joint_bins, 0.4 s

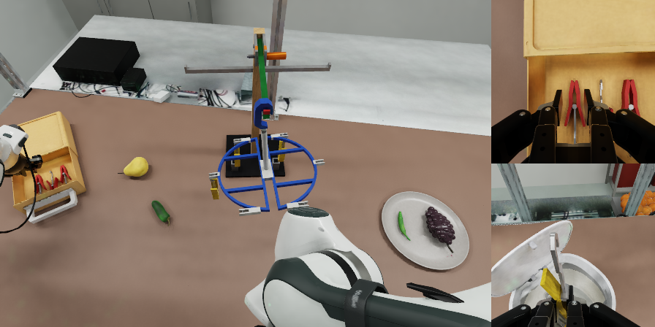R joints 25 13 33 -128 34 112 -138, 107 -78 169, -70 4 -71, 6 100 0, 12. L joints -14 24 36 -138 7 180 -25, 529 792 79, 27 34 -90, 60 -79 -12, 28. Camera 147 -15 839, 56 9 -82, 15 -99 0

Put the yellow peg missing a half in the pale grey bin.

128 128 128 128 128 128 128 0 129 128 127 128 128 128 128 82
